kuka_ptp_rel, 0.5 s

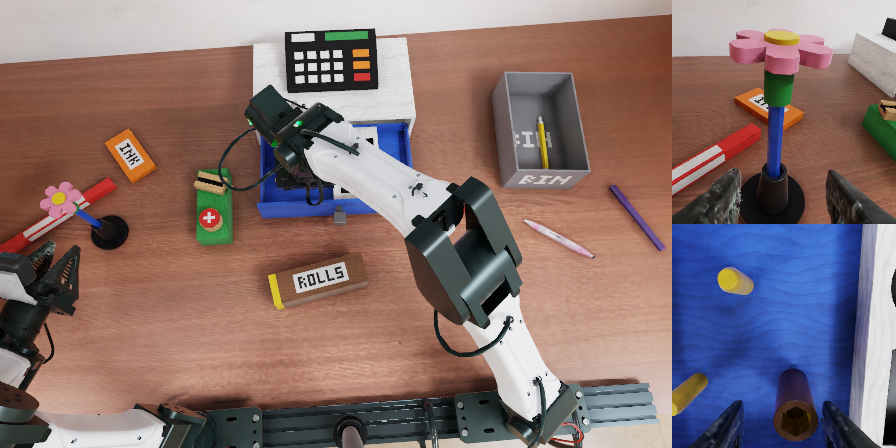R joints 38 136 114 -55 9 38, 416 57 61, 27 2 -96, 0 -100 -2, 37. L joints 62 103 32 29 75 36, 284 448 118, 95 -27 -18, -26 -96 8, 38. Camera 72 30 786, 32 -2 -95, -7 -100 0

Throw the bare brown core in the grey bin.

R: PTP_REL {A1 -0.01, A2 -0.15, A3 -0.42, A4 0.20, A5 0.00, A6 0.00}
R: GRIP(37.4)
L: PTP_REL {A1 1.19, A2 -0.30, A3 1.17, A4 -6.47, A5 0.14, A6 1.57}
L: GRIP(39.5)
